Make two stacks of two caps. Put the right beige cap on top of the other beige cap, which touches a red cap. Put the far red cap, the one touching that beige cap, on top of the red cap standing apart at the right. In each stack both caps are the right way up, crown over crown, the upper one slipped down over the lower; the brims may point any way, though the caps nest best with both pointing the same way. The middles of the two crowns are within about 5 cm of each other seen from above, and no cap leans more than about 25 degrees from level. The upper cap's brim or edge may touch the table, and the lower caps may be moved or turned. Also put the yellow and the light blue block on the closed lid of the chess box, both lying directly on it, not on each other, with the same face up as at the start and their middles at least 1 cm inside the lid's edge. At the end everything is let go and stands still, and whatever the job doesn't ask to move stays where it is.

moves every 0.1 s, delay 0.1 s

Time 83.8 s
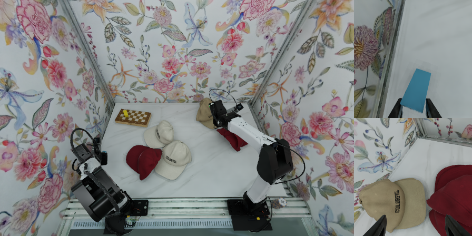C550 R575672397550555566554540426070 L391708354480579558598514515027

L509501533501496499490
L509501533501496499490
L509500533501496499490
L509500534501496499490
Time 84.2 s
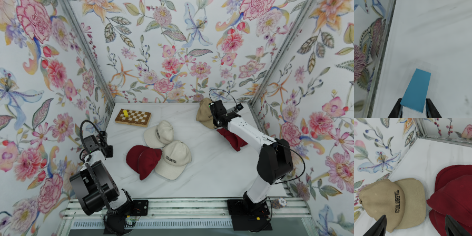C550 R575672397550555566554540426070 L396707364481579558598512516027

L510501534501496499490
L510502534501496499490
L510503533501496499490
L510503533501496499490
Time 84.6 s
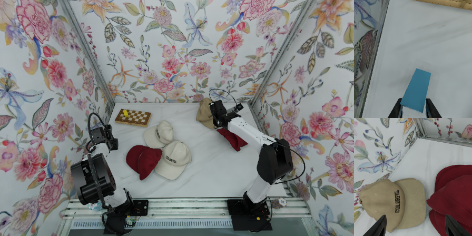C550 R575672397550555566554540426070 L401707374482579558598510516026

L511502534501497499490
L512502534501497499490
L512503534501497499490
L513505533500497498490
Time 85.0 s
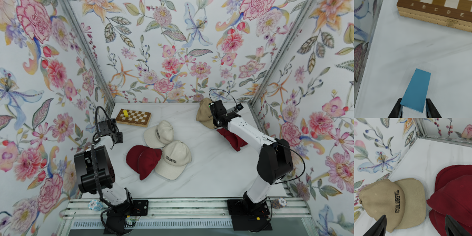C550 R575672397550555566554540426070 L406706386484579560598508517026

L513506532500497498490
L513507531499497498490
L514508529498498498490
L514509529498498498490
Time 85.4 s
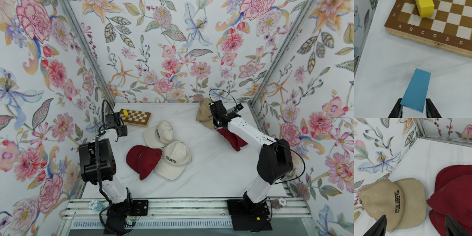C550 R575672397550555566554540426070 L411705397485578561598505517026

L515511528497498498490
L515512528497498498490
L515512528497498498490
L515512528497498499490
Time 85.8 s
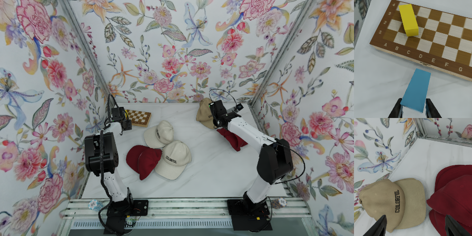C550 R575672397550555566554540426070 L416704408487578562598503517026

L515512528497498499490
L516513528496498499490
L515514528496498498490
L515515527496498498490
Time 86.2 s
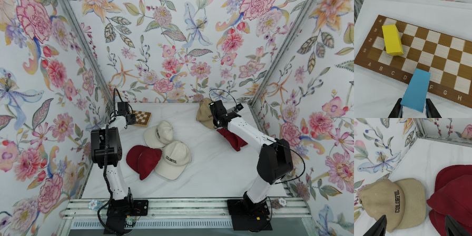C550 R575672397550555566554540426070 L422703419489577562598501517026

L514516525496498499490
L510517515495498500490
L509517513495498500490
L508518511495498500490
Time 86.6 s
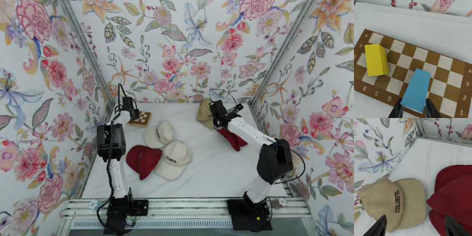C550 R575672397550555566554540426070 L426703427490578562598499518026

L507517513496498500490
L507518510496499500490
L505522506496499500490
L503524503496499501490
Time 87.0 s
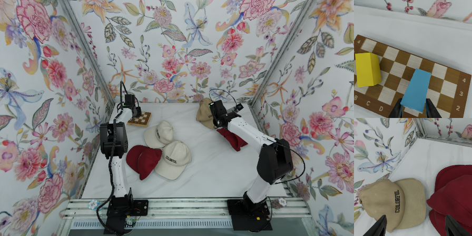C550 R575672397550555566554540426070 L428703431490578562598498519026

L503526502496499501490
L503526503497499501490
L503524504
L502521505
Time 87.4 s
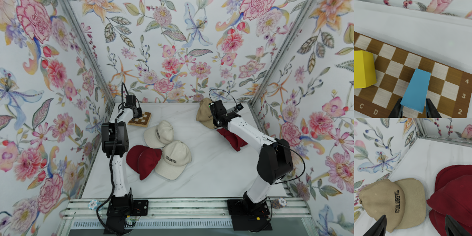C550 R575672397550555566554540426070 L429707431490580560598497519026

L501518505
L501515505
L501512505
L501512504
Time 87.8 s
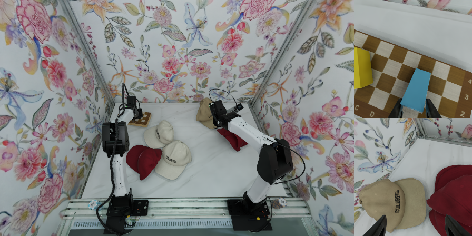C550 R575672397550555566554540426070 L429708431490580559598497519026

L501512504
L501512503
L500508502
L499503501
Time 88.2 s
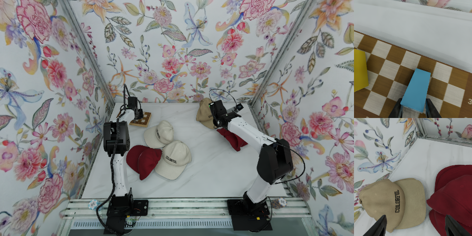C550 R575672397550555566554540426070 L429712432489580559598499519026

hold
hold
hold
hold
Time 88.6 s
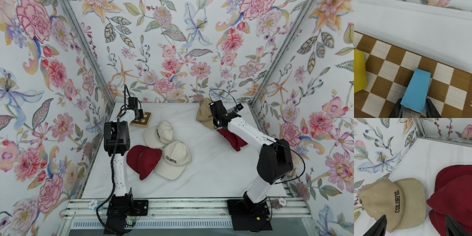C550 R575672397550555566554540426070 L429712432489580559598499520026

hold
L500499499499500500527
L500499499499500500527
L500499499499500500523
L500501498
L500502497
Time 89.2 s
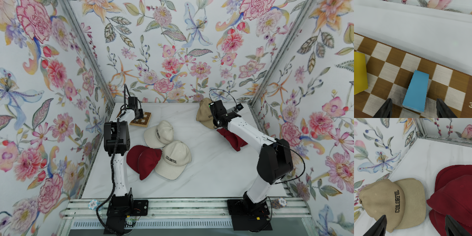C550 R575672397550555566554540426070 L429711433489579560598499520051

L500502497
L500491497
L500480496
L501463495
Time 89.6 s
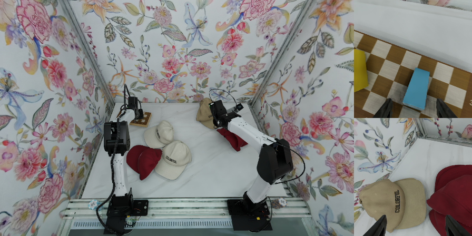C550 R575672397550555566554540426070 L429711432489581558598499520051

L501450493
L501444493502500500518
L501440494503500500518
L501453494503501500510
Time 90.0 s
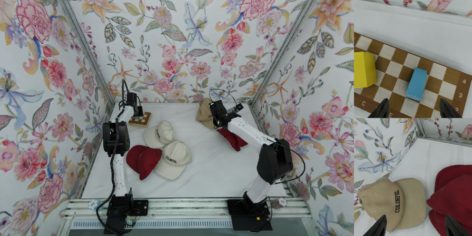C550 R575672397550555566554540426070 L429700432489581558598499520069

L501470494
L501484492
L502489494
L501487496
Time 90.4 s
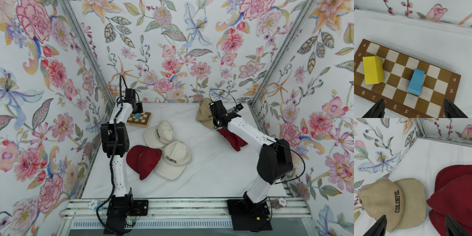C550 R575672397550555566554540426070 L429696431489581558598499520069

L501486497
L501486498
L501488499
L501494499
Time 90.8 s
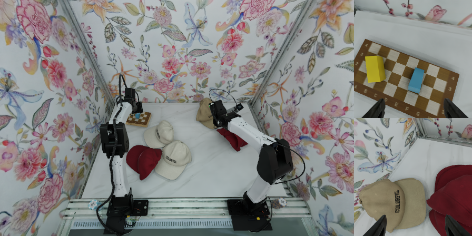C550 R575672397550555566554540426070 L429692431489580559598499520069

L501501499
L501506499
L501506499
L500505500
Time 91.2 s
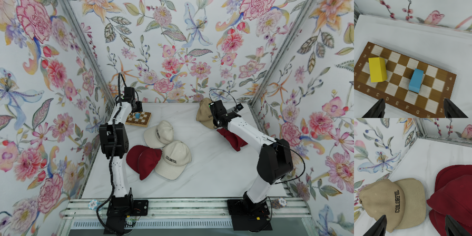C550 R575672397550555566554540426070 L429692430489580559598499520069

L500503501
L500503501
L500503501
L500503501
L500503501
L500502501
L500502501
L500502501
L500502501
L500502501
L500502501
L500502501
L500502501
L500502501
L500502501
L500502501
L500502501
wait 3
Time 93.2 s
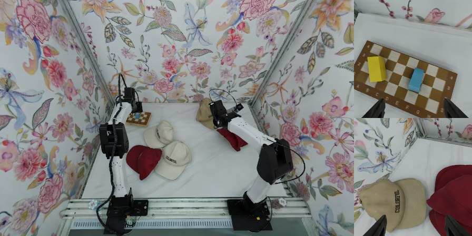C550 R575672397550555566554540426070 L429693430489580559598499519069

hold
hold
hold
hold
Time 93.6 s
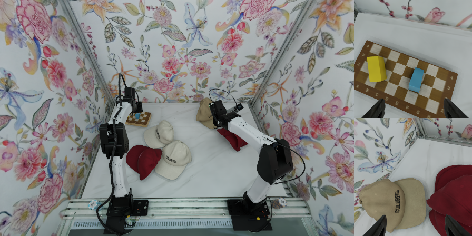C550 R575672397550555566554540426070 L429693430489580559598499519069

done
